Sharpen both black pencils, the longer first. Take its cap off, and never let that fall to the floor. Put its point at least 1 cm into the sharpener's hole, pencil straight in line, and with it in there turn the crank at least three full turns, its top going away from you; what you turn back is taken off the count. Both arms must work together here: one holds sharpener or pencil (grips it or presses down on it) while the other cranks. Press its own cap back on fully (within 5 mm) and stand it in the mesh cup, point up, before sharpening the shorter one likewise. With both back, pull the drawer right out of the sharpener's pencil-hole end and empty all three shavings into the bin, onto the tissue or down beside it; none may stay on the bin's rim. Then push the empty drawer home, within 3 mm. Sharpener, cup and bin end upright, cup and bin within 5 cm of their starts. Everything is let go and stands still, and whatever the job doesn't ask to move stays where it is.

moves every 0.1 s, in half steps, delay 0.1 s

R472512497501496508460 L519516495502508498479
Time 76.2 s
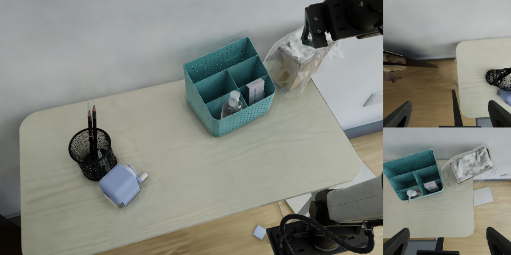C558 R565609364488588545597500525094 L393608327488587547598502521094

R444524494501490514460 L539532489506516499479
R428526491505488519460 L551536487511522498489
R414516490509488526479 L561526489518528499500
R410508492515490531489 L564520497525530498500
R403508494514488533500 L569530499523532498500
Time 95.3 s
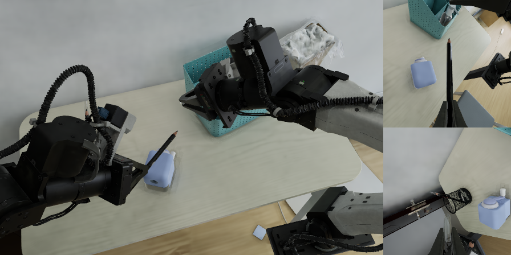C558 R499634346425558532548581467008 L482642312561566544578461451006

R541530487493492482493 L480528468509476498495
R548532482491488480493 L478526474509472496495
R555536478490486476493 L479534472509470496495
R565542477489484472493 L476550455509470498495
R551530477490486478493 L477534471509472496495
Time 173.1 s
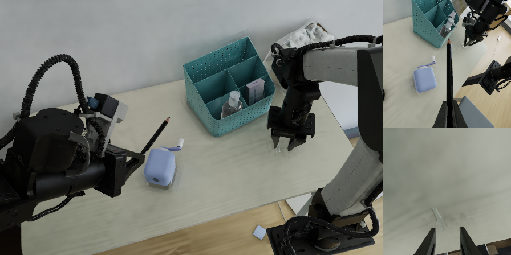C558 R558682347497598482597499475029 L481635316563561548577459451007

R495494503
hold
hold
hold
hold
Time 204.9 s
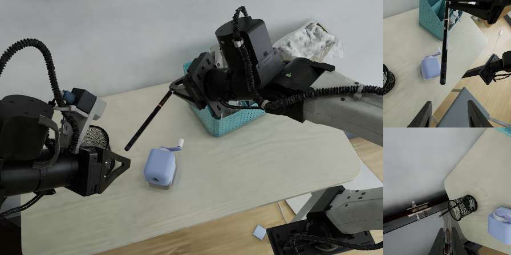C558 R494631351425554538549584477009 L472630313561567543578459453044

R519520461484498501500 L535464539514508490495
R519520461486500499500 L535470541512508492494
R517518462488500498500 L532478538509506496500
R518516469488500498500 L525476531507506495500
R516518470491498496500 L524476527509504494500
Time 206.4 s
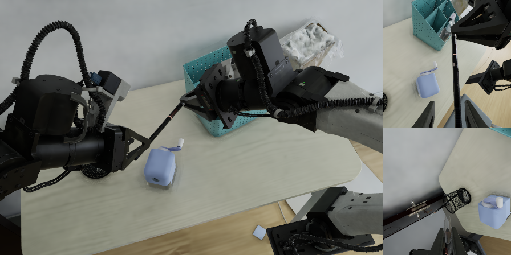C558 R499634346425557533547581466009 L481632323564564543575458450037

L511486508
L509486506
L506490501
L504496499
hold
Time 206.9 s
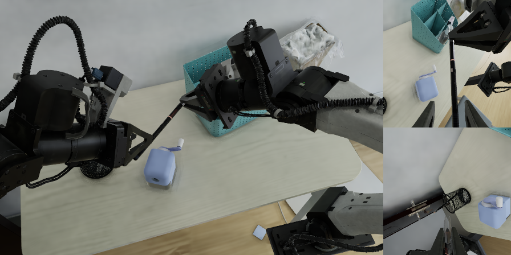C558 R499634346425558533547581466009 L482630324565563543575458449037

hold
hold
hold
R500498502502500500490 L511506506
L522514512500498502500
L531518518
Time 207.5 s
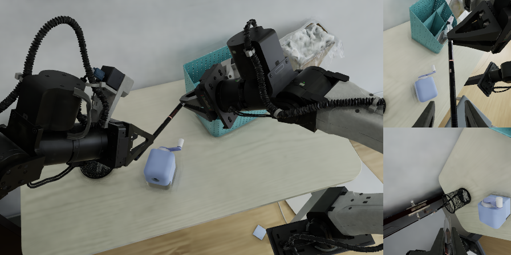C558 R499634346425558533547581466009 L483631324565563542574458448037

L532518524498494502500
L516508523500490500500
L505500519502488500500
L495496513502490500492
L494496511500490500492
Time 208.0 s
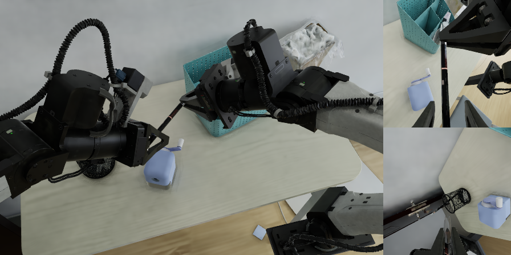C558 R499634346425558533548581466009 L489634326565564540574458447035

L492498511500490500484
L492500509500490500484
L493502507500492500485
L495502503500496500489
L498500500498498500492
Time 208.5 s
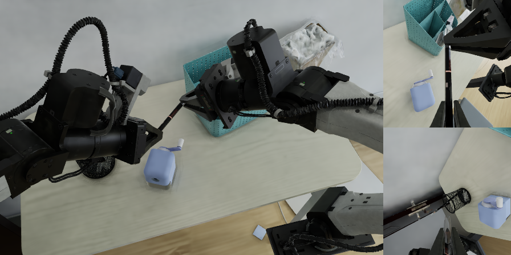C558 R499634346425557533547581466009 L488633327563564543576459450009

L500500498498500500494
L500500498498502500495
L500500498500502500495
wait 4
L490500488
L482500474
L476500463
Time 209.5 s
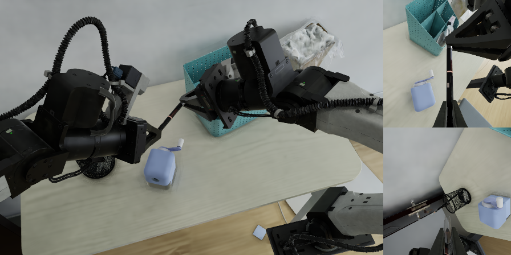C558 R499634346425557533547582467009 L488633327563564544576459450007

L468502453
L469502449
R502506498 L470504452
R503508496 L476528443500496502495
R503506496 L479550435499488504495
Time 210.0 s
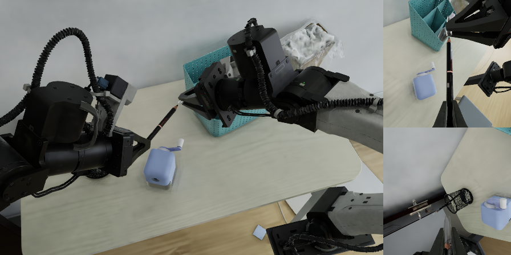C558 R498633347424556534546583468009 L483633321563564545576459450007

R503506496 L486552445499488504495
R518516493493498493492 L481558458501480504495
R534526492492494486492 L478558465504474503495
R547534490491490480492 L476568453506472503495
R539524489493490484492 L479546472504474501495
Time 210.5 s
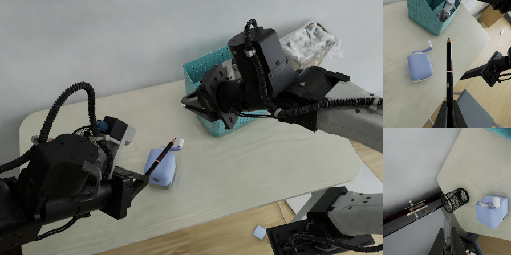C558 R500635346426560532550580466009 L482643307561566545578461452007

R542526483493486482492 L475544479506470501495
R548528480491482480492 L476548477508466501495
R560532483490482476492 L473566460508466503495
R544520482493484482492 L472550476506470503495
R542518479493482482492 L466546484508466501495
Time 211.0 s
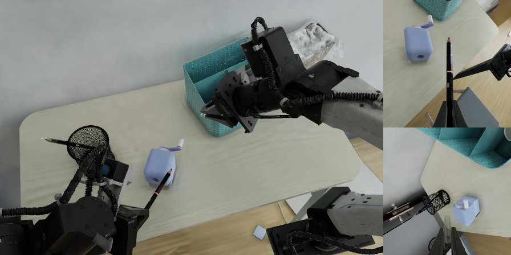C558 R510643345434571525562570464009 L482654296555567550583464457007

R546520482493480482492 L467548480508464499495
R558524484490480478492 L466568461508466501495
R541516487493482484492 L465556479508468503495
R544522482489478480492 L463554489509464504495
R554530482488478475492 L464558485509464504495
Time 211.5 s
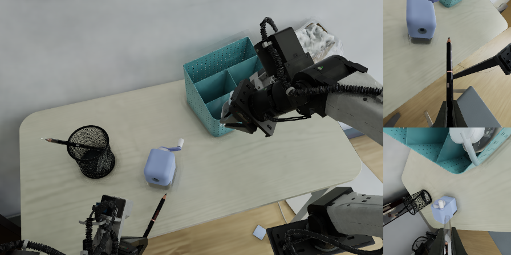C558 R520649343442580517573560467009 L480663287549566556587464466007

R554528484486480477492 L464558483511468504495
R562532481487478473492 L465550504510474502495
R569536480485476471492 L468538531511476498495
R564532483487480473492 L473528536510482500495
R568534482487480469492 L476520530511486504495
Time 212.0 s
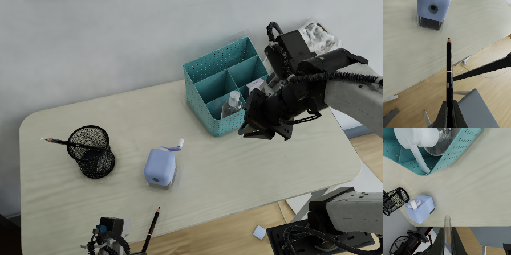C558 R531656341453588506584546471009 L479672283543567561590465475007

R575536481488478467492 L475512524511490504495
R570534482487480469492 L474510520511492506495
R577542478484480467492 L470512519511492508495
R582546474480478464492 L468512520510492510495
R576544471480480468492 L466514520510492512495
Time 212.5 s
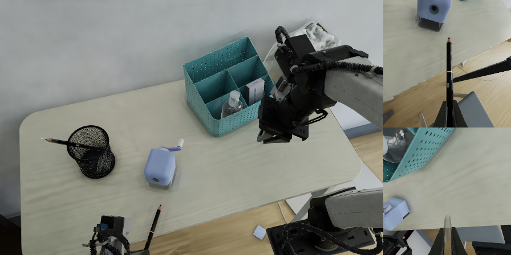C558 R542663340468595500592531478009 L480672284544565562589462476007

R581550466478480465492 L470512517510492510495
R580550462478480465492 L480506511507496507495
R578546462478482467492 L485506505505498507495
R567544466479484472492 L489504502
R554540469480486476492 L492504501
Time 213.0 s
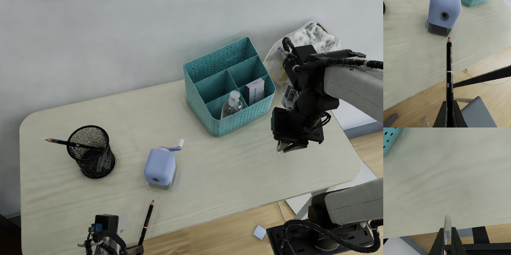C558 R554671338486599492598513486009 L477673286540563566591465478007

R546538474483490481492 L494504499
R538532481487492483492 L496504499
R529522485490494488492 L498502498
R521520488490496490492
R517522487489498492492
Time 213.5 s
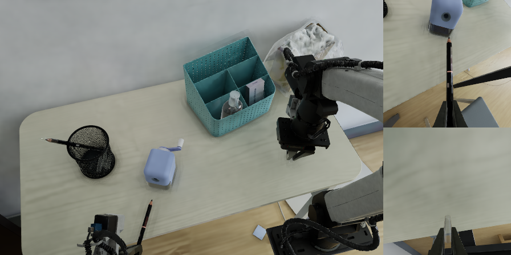C558 R560676336494599487599504491009 L477673287539563567592467478007

R515526484489500494492
R513526484491500494492
R513524484491500496492
R513522486491500496492
R513516486491500496492
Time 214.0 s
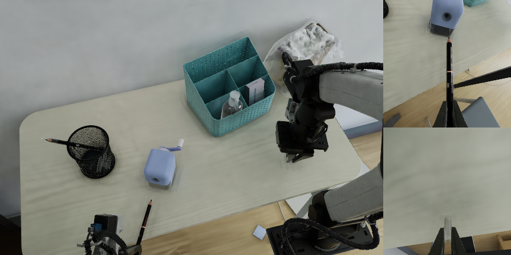C558 R560680336496599487600503492009 L476674287539564567592467478007

R511512486489500496492
R511508484489500496492
R511506482489500496492
R511506482489500496492
R511506484489500496492
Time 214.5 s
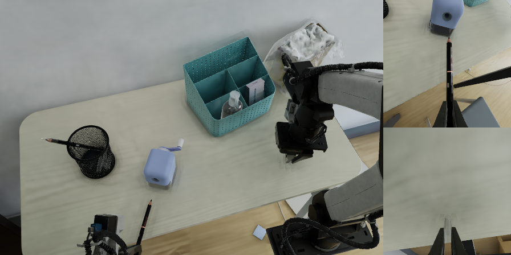C558 R561681337496599487600503492009 L476674287539564567592467478007

R511504484491500496492
R507502485492500497492
R505498487494500497492
R503498486494500497492
R502498488
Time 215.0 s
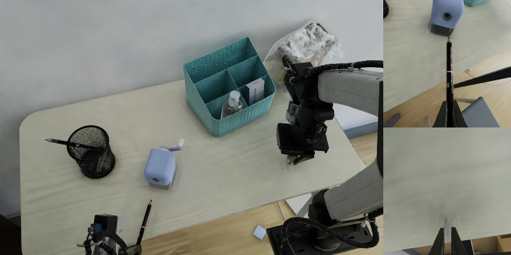C558 R562682336497599485600502492009 L476674287539564567592467478007

R501500492
R499500496
hold
hold
hold
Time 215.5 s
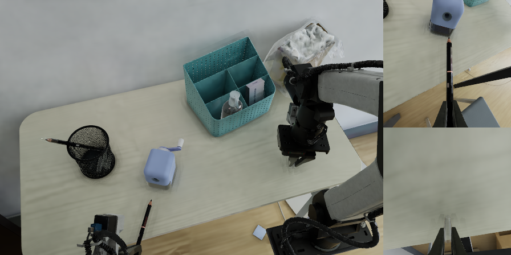C558 R562681335498598483600501492009 L476674287539564567592467478007

hold
R500506500 L499498504500494498495
R500512500 L499496508500488498495
R500518502 L501494514502486498495
R501520506 L504490521502486498495
R499516514506502501492 L503490527504488499495
R498510520508502501492 L502492531504492499495
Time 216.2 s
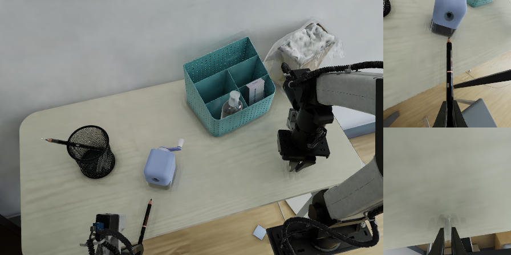C558 R563684332498598479600500492009 L477674288536565568593467483007

R496506522510500502516 L504494521504496499495
R496504520508500501516 L506494513
R497504518508500501513 L509494506
R497504518508500501500 L509492504
R497504516506500501500 L509492504
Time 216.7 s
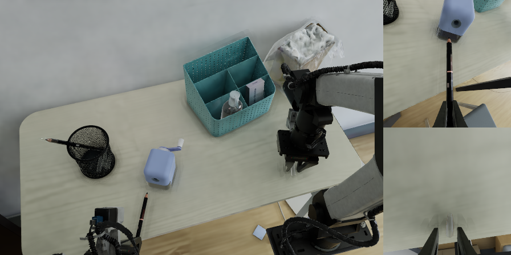C558 R562684333498598480600500492023 L476674291532565569594469486007

R498502512 L509492504
R499502506 L509494504
R499498504 L506494503
R498474502 L504496503
R498448502
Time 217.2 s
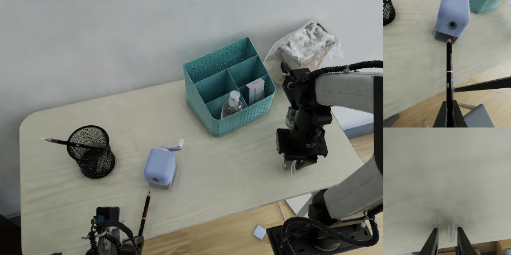C558 R562685334498598482600500492023 L477673291534564569593467485007

R483426491502502500540
R469410480504502501540
R469426472500502500537
R459438456496506499518
R451444448496510501509
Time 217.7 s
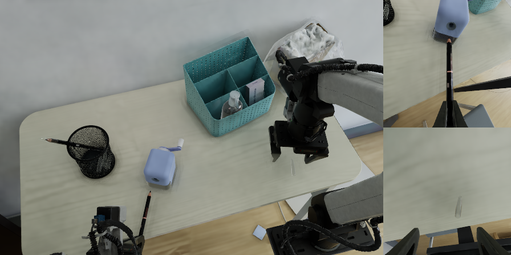C558 R558675334499599486600500493075 L477673291534563569593467485007

R438440442498510502500
R451446456500512502500
R444450461499516504500
R437452464498516502500
R421446463499514504500
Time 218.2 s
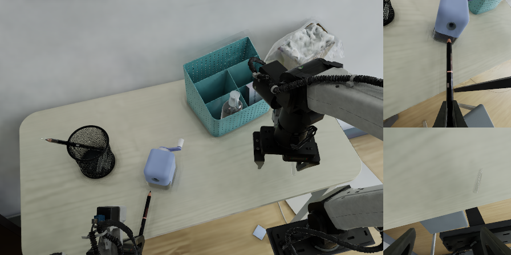C558 R548668326501599487600498493080 L477673291534563569593467485007

R438452470501516504500
R439458479499518504500
R434462484498518502500
R416460491498516502500
R434468492498514502500
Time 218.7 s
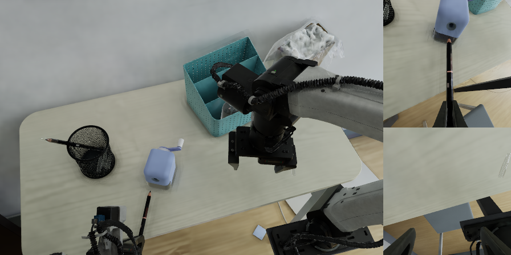C558 R534662323499600491600500491080 L477673291534563570593467485007

R435472498498516502500
R430472503498514500500
R415470511500512500500
R434476506500510500500
R438478507500510500500
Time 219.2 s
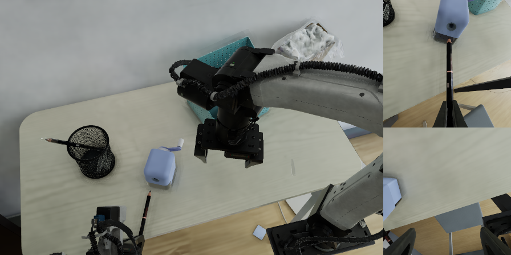C558 R519659325499600492599500486080 L477673291534563570593467485007

R433478512500510500500
R419476520502510500500
R439480513502508498500
R443482512503508496500
R439484513503508496500
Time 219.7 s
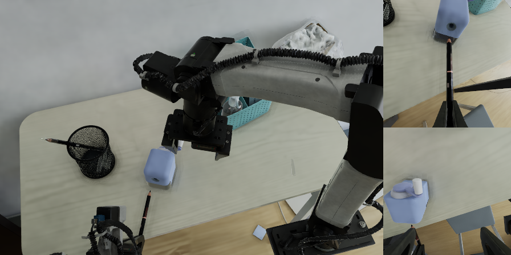C558 R504657329497600493598502482080 L477673291534563570593467485007

R425484519505508495500
R445486512503508494500
R458498507505508493500
R469508500505510493500
R467514500507510493500
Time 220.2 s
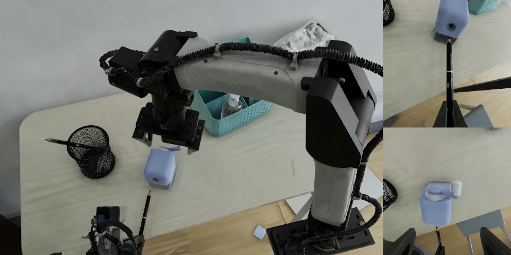C558 R491656333497600496598502479080 L477673291534563570593467485007

R467514502507508495500
R471506505507508497500
R476504508506506501500
R482506507506504503500
R487510506506502503500
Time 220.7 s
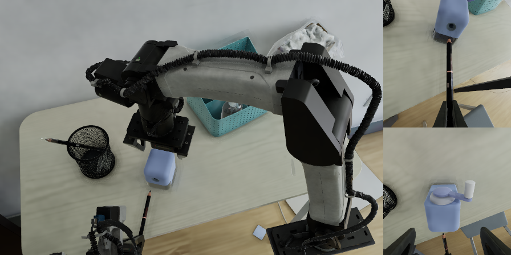C558 R488660332501600497597498475080 L477673291534563570593467485007

R489514504
R494520501
R496524497
R498522498
R498516498
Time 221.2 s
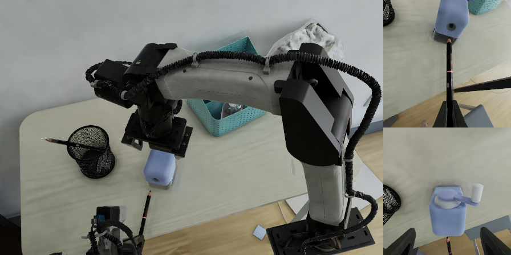C558 R486662333498600499597501475080 L477673291534563570593467485007

R498512498
R498510498
R500510498
R500508498
R503508496
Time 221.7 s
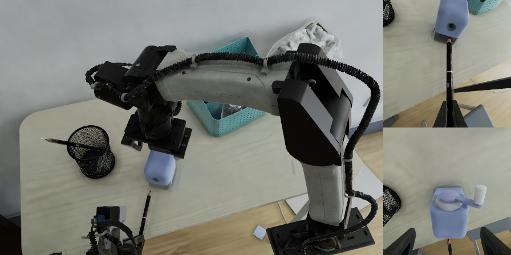C558 R486663333498600499597502475080 L477673291534563570593467485007

R502504498
hold
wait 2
R497512495500498498500 L502496502500498498504
R496526489500494498500 L503488507501496494500
R496540489500494498500 L506486511501494494500
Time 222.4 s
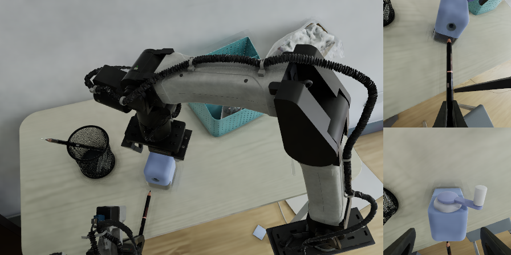C558 R486664332500600500597500475080 L477673291534563570593467485007

R498542491 L508486512501494496500
R496530499 L509490508
R493522503 L511490504
R491518504 L514490503
R493520503 L514490503
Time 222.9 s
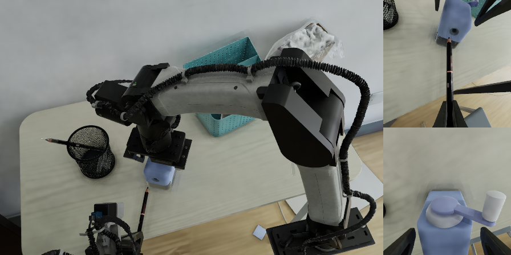C558 R486671331502600499597498477080 L477672293533563571593466487007

R496516501 L514490501
R498510502 L514490501
R496504501 L512492500
R498502502500498502494 L506498501
R500502500500498502494
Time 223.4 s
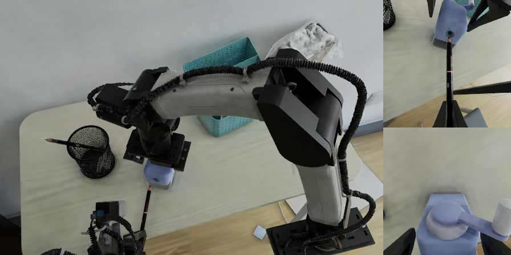C558 R486673331501600500597499477078 L478671293534562571593464487007

R500502500500498500488
R500500500500498500488
R498498502500498502488
R498498502500498502488
R498498502500498502488
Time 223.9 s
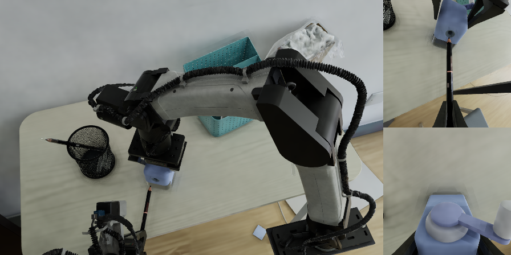C558 R486674331501600500597499477059 L478671293533562571593465488007

R500498500500498500488
R500498500500498500494
R500498500500498500494
R500498500500500500494
R500498500500500500504
